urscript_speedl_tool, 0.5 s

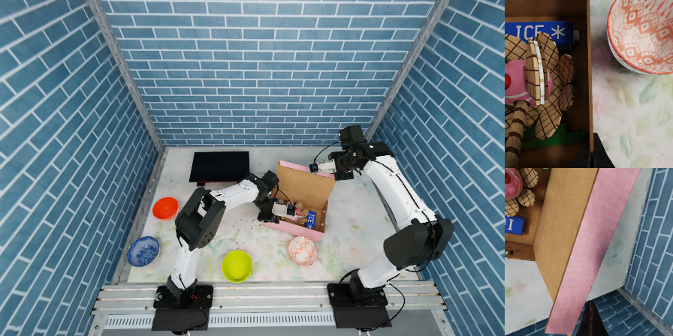R 314 634 521, -5 88 46, -10 -47 88, 0. L 110 816 396, 50 84 -19, -31 -3 -95, 2. Camera 889, 1 77 64, 100 -1 0

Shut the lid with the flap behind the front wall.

speedl(in_tool([0.039, -0.079, -0.022, 0.00, 0.01, -0.01]), a=5) # right
rq_move(255) # right
speedl(in_tool([0.000, 0.001, 0.001, 0.00, 0.00, 0.00]), a=5) # left
rq_move(255) # left
